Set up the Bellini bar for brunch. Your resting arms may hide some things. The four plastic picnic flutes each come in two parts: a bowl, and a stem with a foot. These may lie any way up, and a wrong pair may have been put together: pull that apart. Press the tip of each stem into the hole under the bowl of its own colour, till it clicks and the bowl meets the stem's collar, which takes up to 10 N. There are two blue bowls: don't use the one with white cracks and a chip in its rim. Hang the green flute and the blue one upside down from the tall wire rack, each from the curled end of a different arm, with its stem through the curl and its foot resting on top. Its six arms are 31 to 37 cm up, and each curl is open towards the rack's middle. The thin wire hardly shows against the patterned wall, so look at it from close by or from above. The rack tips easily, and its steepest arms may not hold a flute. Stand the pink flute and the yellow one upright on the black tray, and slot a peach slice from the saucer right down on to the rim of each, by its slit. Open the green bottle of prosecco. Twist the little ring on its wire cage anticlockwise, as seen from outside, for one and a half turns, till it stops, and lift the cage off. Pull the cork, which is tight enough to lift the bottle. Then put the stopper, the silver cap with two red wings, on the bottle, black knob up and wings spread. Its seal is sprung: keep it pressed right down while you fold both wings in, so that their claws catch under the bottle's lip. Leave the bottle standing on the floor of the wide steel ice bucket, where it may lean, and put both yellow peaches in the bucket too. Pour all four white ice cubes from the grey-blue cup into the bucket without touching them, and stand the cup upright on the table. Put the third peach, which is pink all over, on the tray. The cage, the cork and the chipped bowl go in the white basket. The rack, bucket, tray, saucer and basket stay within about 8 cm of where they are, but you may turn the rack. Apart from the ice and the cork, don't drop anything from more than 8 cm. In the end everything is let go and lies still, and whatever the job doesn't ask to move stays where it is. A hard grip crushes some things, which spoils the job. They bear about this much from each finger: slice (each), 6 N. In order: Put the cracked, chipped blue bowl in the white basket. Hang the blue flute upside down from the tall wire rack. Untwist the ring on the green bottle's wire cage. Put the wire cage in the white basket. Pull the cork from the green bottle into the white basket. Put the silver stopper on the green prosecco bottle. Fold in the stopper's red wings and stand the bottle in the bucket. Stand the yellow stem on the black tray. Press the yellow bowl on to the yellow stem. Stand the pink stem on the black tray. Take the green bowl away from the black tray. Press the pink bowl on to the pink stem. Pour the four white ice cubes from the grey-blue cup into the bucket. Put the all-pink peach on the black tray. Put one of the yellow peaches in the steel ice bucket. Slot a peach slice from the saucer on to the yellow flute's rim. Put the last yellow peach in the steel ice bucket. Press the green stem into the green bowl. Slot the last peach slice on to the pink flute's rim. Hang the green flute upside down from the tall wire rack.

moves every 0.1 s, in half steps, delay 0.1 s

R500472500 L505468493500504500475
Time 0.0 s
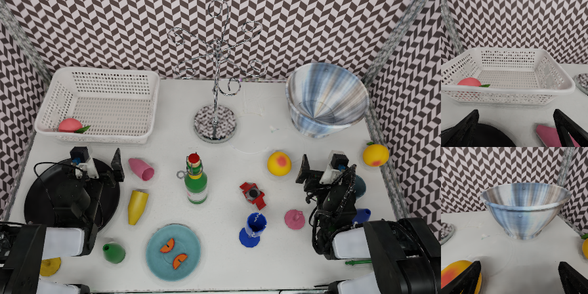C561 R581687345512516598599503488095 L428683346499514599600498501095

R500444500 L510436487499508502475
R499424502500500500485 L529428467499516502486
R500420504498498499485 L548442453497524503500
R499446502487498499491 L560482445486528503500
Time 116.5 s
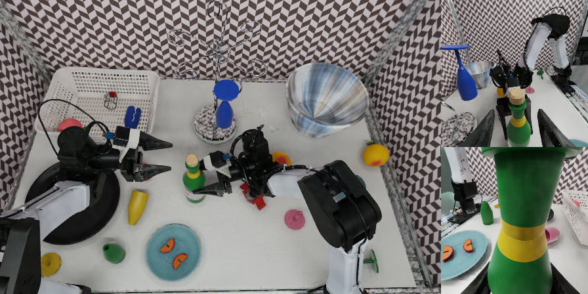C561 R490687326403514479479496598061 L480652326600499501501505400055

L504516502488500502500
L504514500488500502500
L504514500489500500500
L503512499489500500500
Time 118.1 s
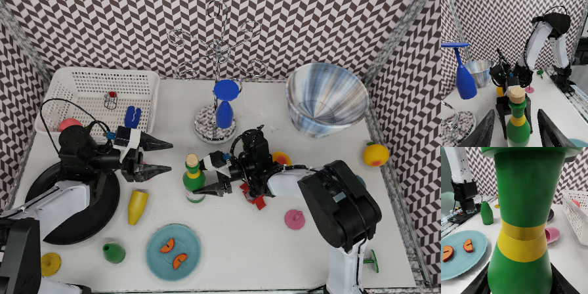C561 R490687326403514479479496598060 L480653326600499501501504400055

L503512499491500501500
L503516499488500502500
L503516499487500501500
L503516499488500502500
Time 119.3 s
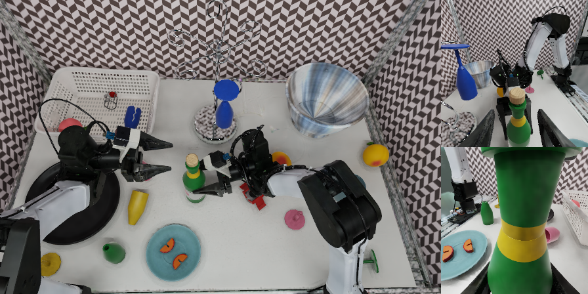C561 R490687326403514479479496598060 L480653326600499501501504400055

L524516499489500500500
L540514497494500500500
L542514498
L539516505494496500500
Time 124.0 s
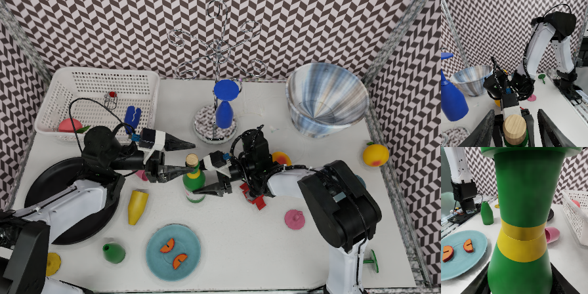C561 R490687326403514479479496598060 L493650325600498501501507400055

L501510503488498502500
L501512503488498502500
L501512503488498502500
L501512503488498502500
L501512503488498502500
L501512503488498502500
L501512503488498502500
L501512503490498502500
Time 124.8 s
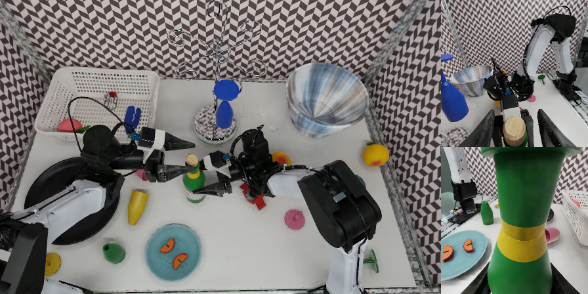C561 R490687326403514479479496598060 L493650325600498501501506400055

L502510501491498501500
L500508500493500501500
L500506500
L501506498
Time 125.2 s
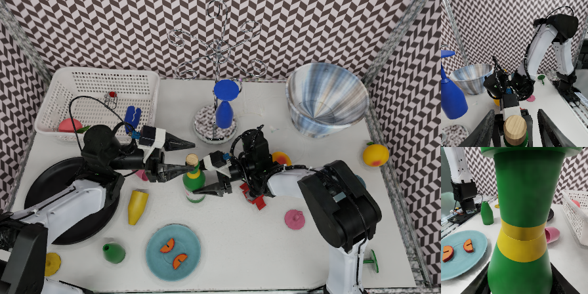C561 R490687326403514479479496598060 L493651325600498502502503400055

L501506498
L501506498
L501506498
L501506498
L501506498
L501506498
L501506498
L501506498
L501506498
L501504498
L502510501
L502516501
L503522503
L503526503
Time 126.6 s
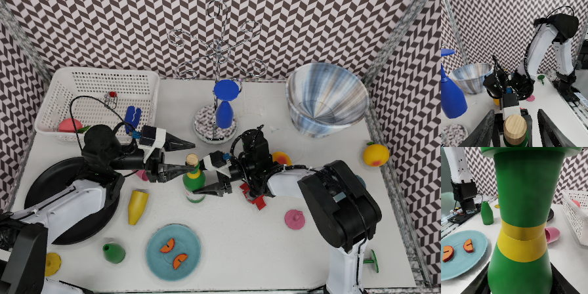C561 R490687326403514479479496598060 L493651326600498501502502400055

L503528503
L502520501
L503514499
L503510499
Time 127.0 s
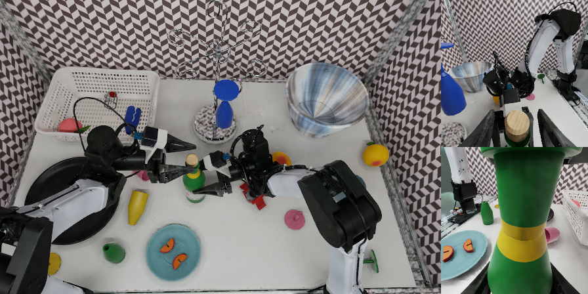C561 R490687326403514479479496598060 L494653326600499501501501400055

L503510499
L500510500
L500512500
L500512500
L500510500
L500512500
L500512500
L500512500
L500512500
L500512500
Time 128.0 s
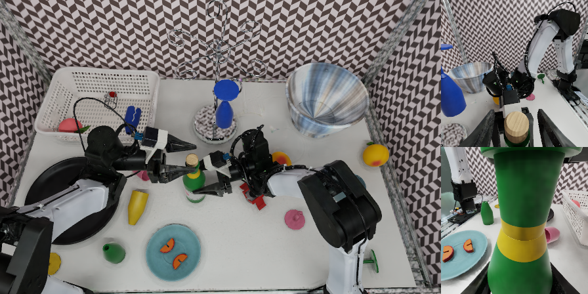C561 R490687326403514479479496598060 L494653326600498501501502400055

L500510500
L500506500
hold
hold
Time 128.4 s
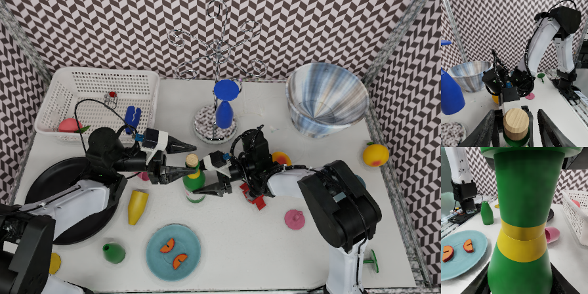C561 R490687326403514479479496598060 L494655326600499501501501400055

hold
L499500502500500500460
L499500502500500500460
L500500500500500500463
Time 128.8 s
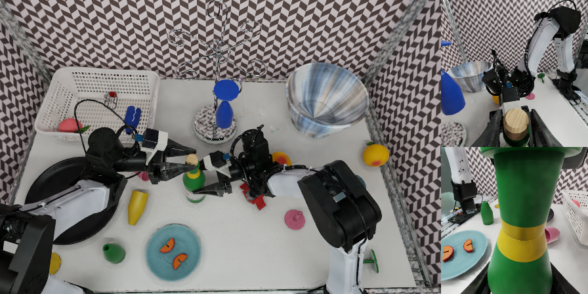C561 R490687326403514479479496598060 L494655326600498501501502400028

L500500500500500500473
L499500502500498500473
L499500502500498500473
hold
hold
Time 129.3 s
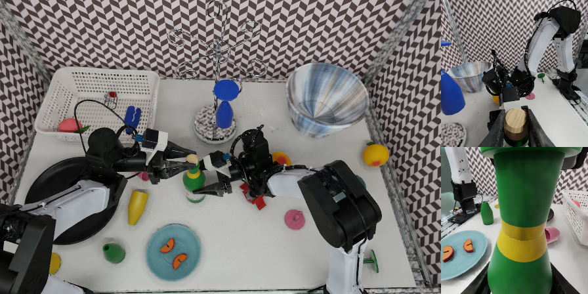C561 R490687326403514479479496598060 L494655326600498501501502400028

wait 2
R503518499492504494490 L500484500507498499490
R507536494485504489490 L499470497515498495490
R510552491480506485490 L499456497522498494490
R512568488474508480490 L498440495529498493490
R516584483467508475490 L498428495534498490490
R519600480462510471490 L496414494542498487490
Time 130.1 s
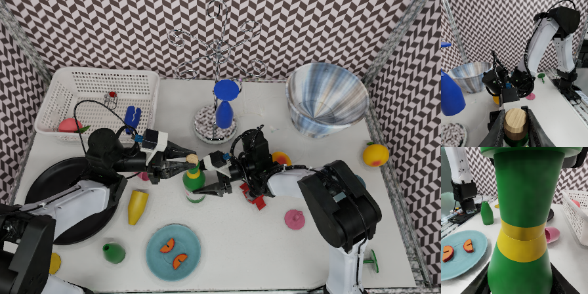C561 R490687326403514479479497598060 L494654326600498501501503400028

R522616474456512466490 L495398491549498486490
R525632471448512463490 L496384490556496484490
R524630473450512464490 L494370489564496481490
R524628473450512464490 L493356486571496480490
R524628473450512464490 L493356486571496480490
R524628473450512464490 L493356486571496480490
R524628473450512464490 L493358486569496479490
R524628473450512464490 L493356486569496479490
R524628473450512464490 L493356486571496480490
R524628473450512464490 L493358486571496480490
R524628473450512464490 L494360489569496481490
R524628473452512465490 L494380489557496483490
R522628472452512465490 L494412493541496489490
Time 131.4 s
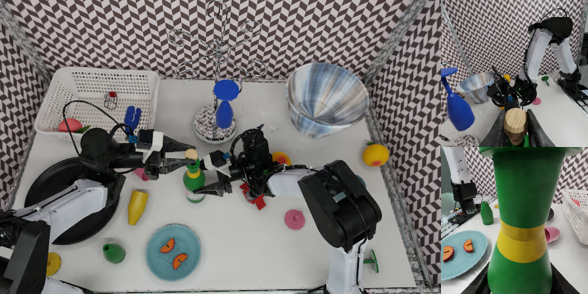C561 R490687326403514479479497598060 L493642325600491501503525403028

R522628472452512465490 L496454494522498494490
R517598479464510472490 L499468497512498496490
R513574484472508480490 L499468497512498496490
R509556489478506484490 L498470499512498496490
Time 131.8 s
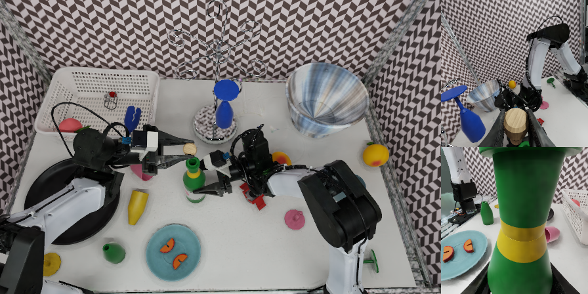C561 R490687326403514479479497598060 L493640324600490501504529404028

R508540492486504488490 L499470497510500496490
R505528493489504491490 L499470497510500496490
R504522495492502494490 L499470497510500498490
R502514496493502495490 L498474499507500499490
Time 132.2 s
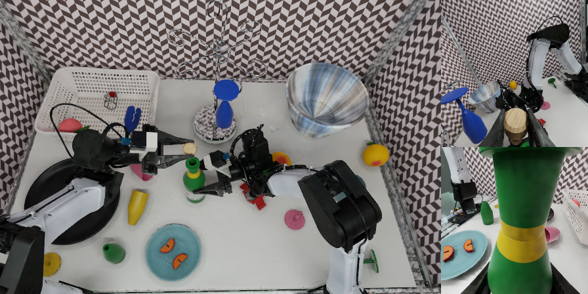C561 R490687326403514479479497598060 L493639324599490501504531405028

R501508498496502498490 L498474499507500499490
R500502500498502499490 L498474499507500499490
R499496502500502500490 L498474499507500499490
R499492502502500501490 L498474499507500499490
R499498502500502500490 L498474499507500499490
R499502502498502499490 L499476497505500498490
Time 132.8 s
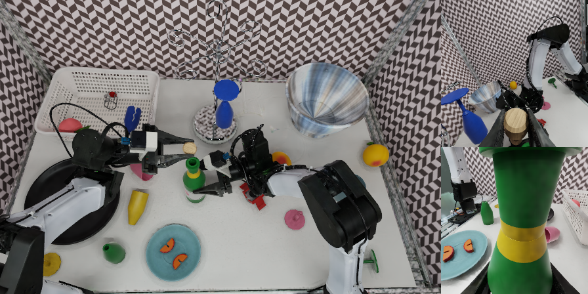C561 R490687326403514479479497598060 L493638324599489501504532405028

L499482497
L499490497
L498494499
L498494499
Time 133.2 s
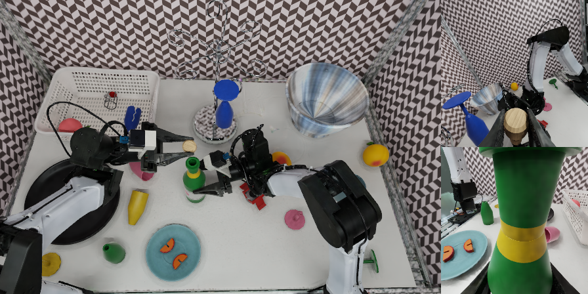C561 R490687326403514479479497598060 L493637324599489501504533406028

L498494499
L498494499
L498494499
L501494498
L501494498
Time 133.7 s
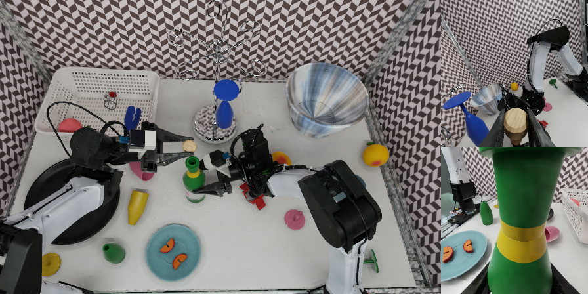C561 R490687326403514480480498598060 L493637324599489501504533406028

L501496498
hold
hold
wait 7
R500502500500500500535 L481514520496490509490
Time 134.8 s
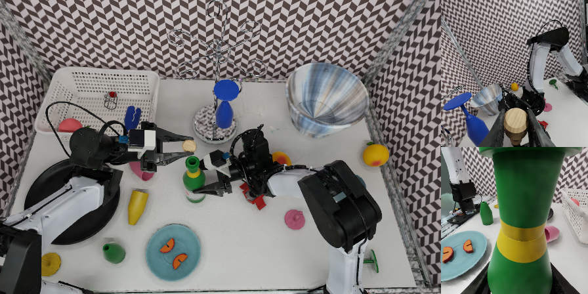C561 R490687326403514480480498598060 L493636324599489500504534406028

R500502500500500500535 L460530538491482516490
R501500498500498500530 L457534541490480520490
R498480499505496504500 L450548553486476522490
R496468500508494508500 L448562557482476527490
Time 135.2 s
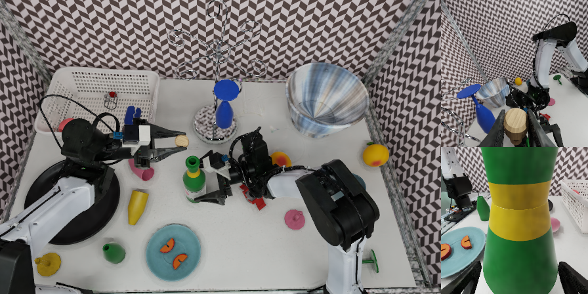C561 R490692326403518483483502599094 L488637329599495509511532406028

R496464500507492509500 L453564552483478525490
R494462498507492509500 L449566550480478526490
R494462498507492509500 L448570548480478528490
R494462498509492510500 L453562541481480525490
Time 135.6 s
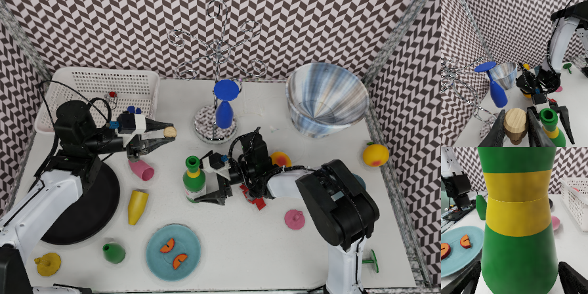C561 R490693326403519483484502599094 L480643338597508523520528406028

R496460498508492512500 L447568545480480526490
R496460500508492512500 L445578549478478528490
R496460498508492512500 L449576546477480525490
R508446501508492512500 L446580547477480525490
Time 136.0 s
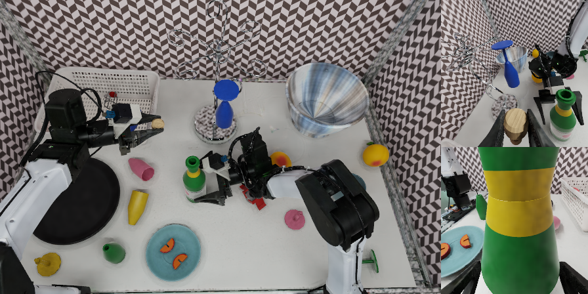C561 R490693326403519483484502599094 L472647346591520535529526408028

R522430505508492512500 L444580546476480527490
R526424504508492512500 L447570543477482523490
R536406506510490513500 L445570544477480523490
R544394508512490514500 L442572545477478525490
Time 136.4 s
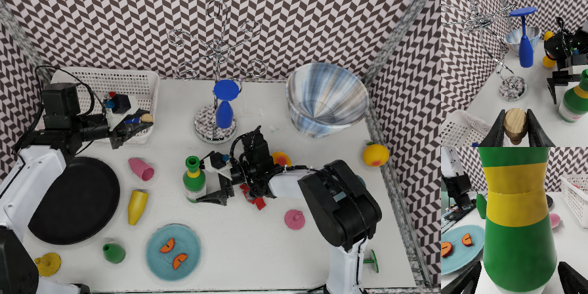C561 R493692327403520484485504599094 L464654353583534544537523410028

R542396504511488515500 L447568543480480522490
R547392507513488516500 L442570545479480524490
R553392507513486516500 L440572546477478523490
R552394506511486515500 L445564544480480522490
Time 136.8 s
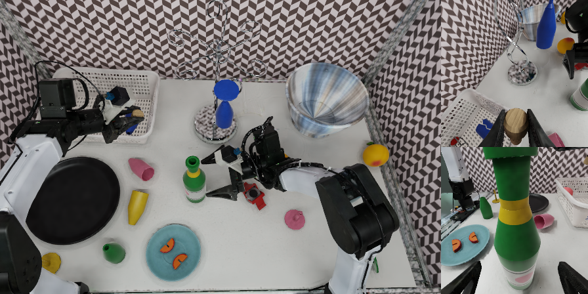C561 R500686329404521484485504599094 L456659361573546551546523414028

R550412495509500510474 L441568543477478523490
R544436477505510504474 L439570544477478523490
R538450472503514503485 L444566542478480521490
R534458486504522500500 L439570544477478523490
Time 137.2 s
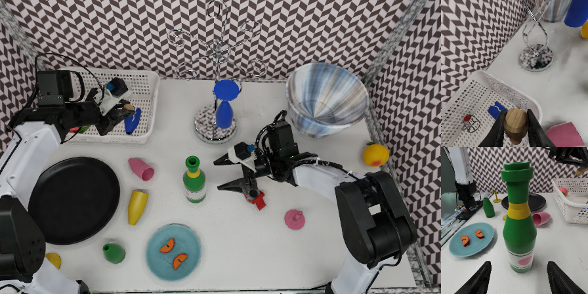C561 R508684326404524488489507599068 L447665369560557556554523419028

R536460498506530496500 L439574544477478523490
R534460501506528496500 L443568539478480521490
R535456504509530495500 L440572540478478521490
R536458506509532495500 L436576540476476522490
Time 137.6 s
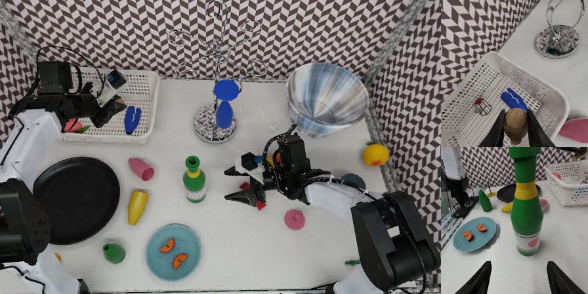C561 R514686323405533501505510599068 L439670377546567558560525424028

R533462503506530496500 L443570537478478521490
R535462504506532496500 L439578537476476520490
R537464505507534494500 L438586535474474522490
R533464503506530496500 L446582532475476518490
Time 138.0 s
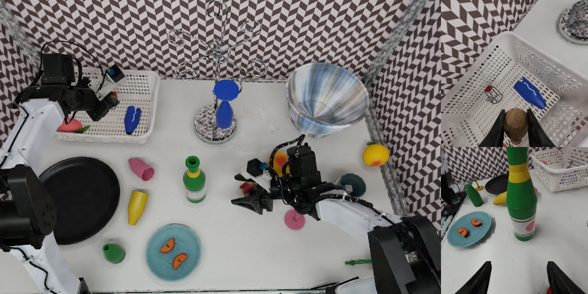C561 R520689320411542515522511597068 L431676385530575559565529430028

R539464501505536493500 L457594519476480516490
R544470499502540490500 L469602507478482512490
R552478489499546487500 L481604499482488508490
R554478490497548486500 L488604497486492503490
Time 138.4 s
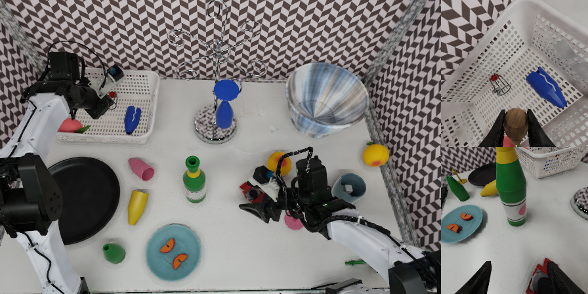C561 R528690317420551531541508591068 L425684388517581556570531435028

R557484489495550485500 L493588495489496500490
R553488487495550485500 L500572496490500498490
R553496487494550484500 L501554498493500497490
R551502491494552484500 L502548496493502497490
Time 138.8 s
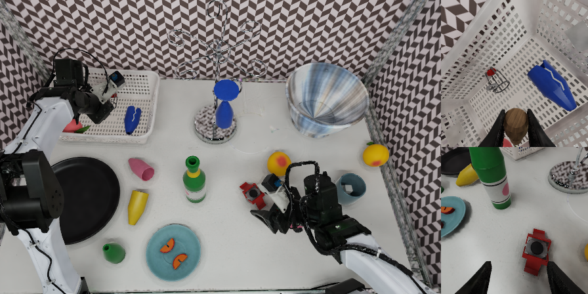C561 R537693313438563546562504578068 L424689389515581556571531436028

R526512515496548490500 L502550494491502496525
R502520538499542493500 L504552491489502495525
R491504542504530502500 L504552491489502495522
R488476545511520509500 L504552491489502495500
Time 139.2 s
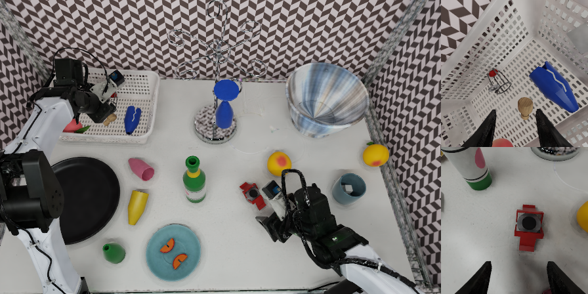C561 R541703312457575550575499566068 L424689389515581557571532437051

R489452537516514518500 L504552491489502495500
R480438537519508521500 L504552491489502495500
R478440532519504521500 L504552491489502495500
R477442529518502520500 L506548490489502495500
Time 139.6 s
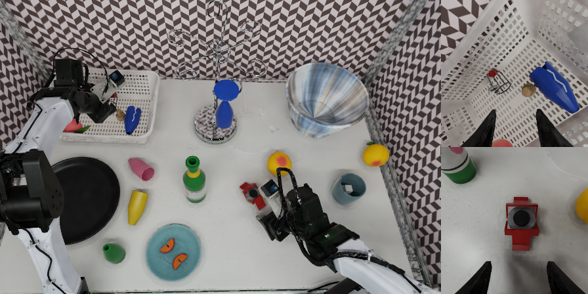C561 R542705313461576552579498562068 L424691389515582556571531436051

R475442529518500520500 L506510490493502497500
R474442526518500520500 L506468496499502497500
R474442526518500520500 L505440498
R473442528517500522500 L504428502505502498500
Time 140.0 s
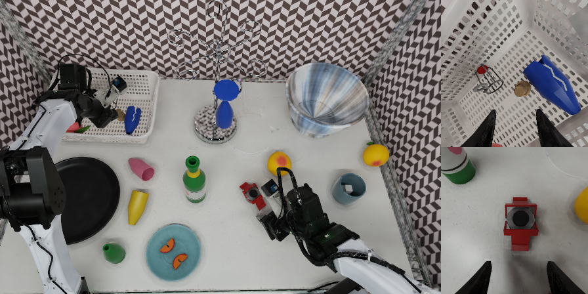C561 R543704313462576552579498562068 L424694388515584552571528435051

R474442526517500522500 L504428502505502498500
R474442526517500522500 L506434496
R474442526518500520500 L507438494
R474442526518500520500 L506440496
